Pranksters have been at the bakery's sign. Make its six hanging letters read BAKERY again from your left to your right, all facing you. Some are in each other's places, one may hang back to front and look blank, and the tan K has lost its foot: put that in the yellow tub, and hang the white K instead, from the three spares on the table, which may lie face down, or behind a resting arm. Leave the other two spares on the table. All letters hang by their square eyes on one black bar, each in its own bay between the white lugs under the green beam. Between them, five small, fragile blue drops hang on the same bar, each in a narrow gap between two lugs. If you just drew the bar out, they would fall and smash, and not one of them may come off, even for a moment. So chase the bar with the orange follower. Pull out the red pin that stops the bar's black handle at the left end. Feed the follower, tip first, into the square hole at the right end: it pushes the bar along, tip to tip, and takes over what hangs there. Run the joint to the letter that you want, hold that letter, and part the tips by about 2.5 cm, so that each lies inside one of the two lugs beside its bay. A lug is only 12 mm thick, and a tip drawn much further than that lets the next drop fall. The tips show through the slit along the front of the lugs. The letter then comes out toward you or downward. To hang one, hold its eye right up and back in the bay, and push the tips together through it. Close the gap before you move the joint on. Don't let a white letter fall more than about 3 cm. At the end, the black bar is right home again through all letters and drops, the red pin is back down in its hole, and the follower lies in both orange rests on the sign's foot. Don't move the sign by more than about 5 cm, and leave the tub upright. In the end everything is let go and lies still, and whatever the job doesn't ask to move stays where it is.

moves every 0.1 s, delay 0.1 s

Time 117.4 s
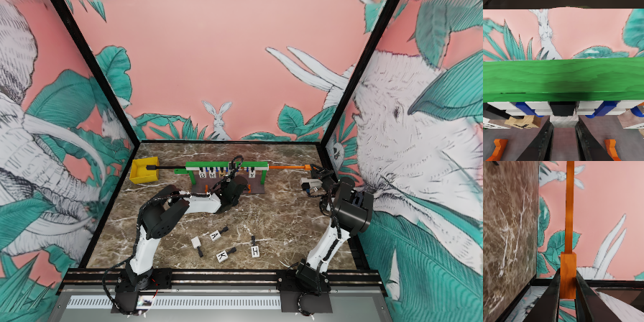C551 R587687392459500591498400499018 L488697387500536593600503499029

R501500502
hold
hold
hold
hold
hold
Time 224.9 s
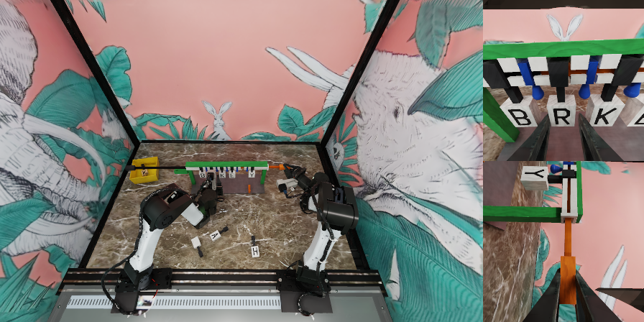C551 R554687393441500581498400499018 L464701387501508600600504499041

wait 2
L499500500
L499501501
L499501501500500500495
L499501500500500500495
L499500500500500500494
L500499500500500499494
L500500500500500500494
L500500500500500500494
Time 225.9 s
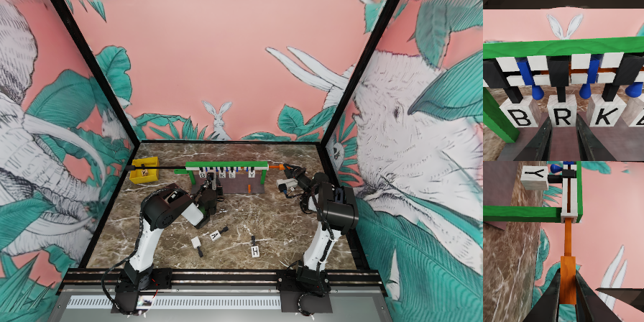C551 R554687392441500581498400499018 L464701387501508600600504499031

L500499500500500500494
L500500500500500499495
L500500500500500499495
L500500500500500499507
hold
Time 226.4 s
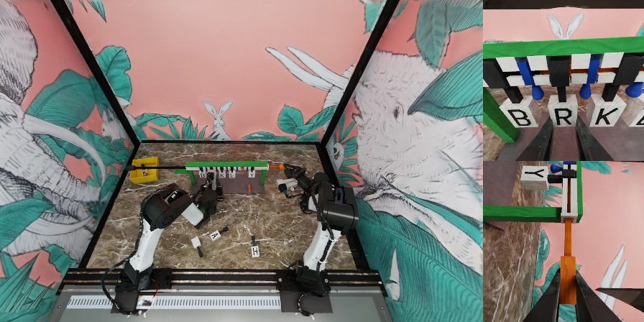C551 R554687392441500581498400499018 L464701387501508600600504499030

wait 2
R505500500 L500499501
R509500501 L499499501
R509500501
R513500502
R515500503
R516500503
R514500504
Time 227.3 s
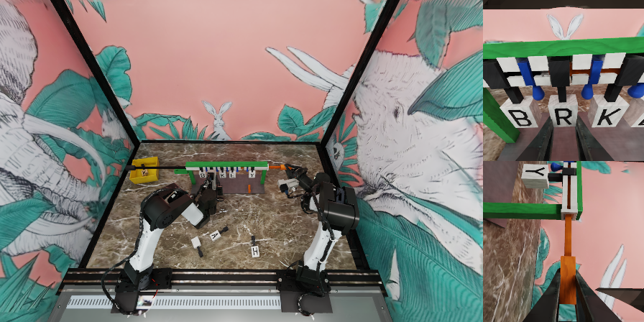C551 R556687392441500581498400499018 L464701387501508600600504499030

R514500504
R514500505
R511500505
R508501505
R506501505
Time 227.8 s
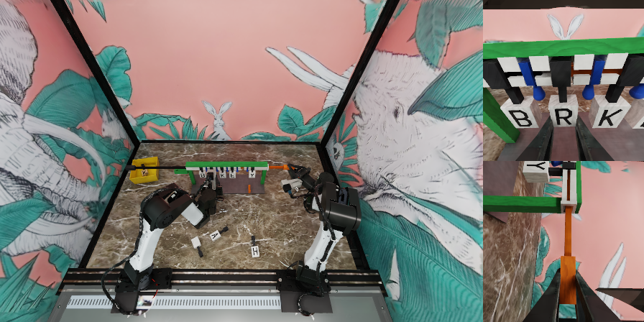C551 R559686392441501581498400499018 L464701387501508600600504499030

R506501505
R506501505
R506501505
R505500505
R503500504
R502500503
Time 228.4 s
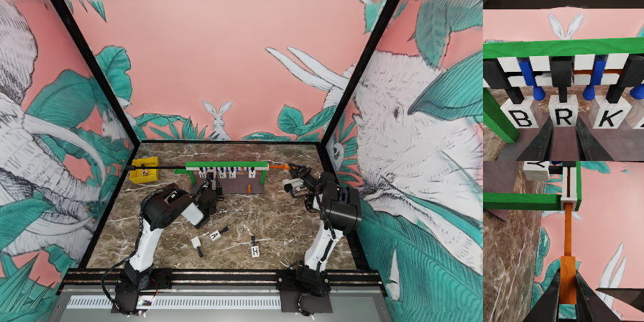C551 R560686393440500580498400499018 L464701387501508600600504499030

R502500503
R502500503
R502500503
R501500503
R501500503
R502501503
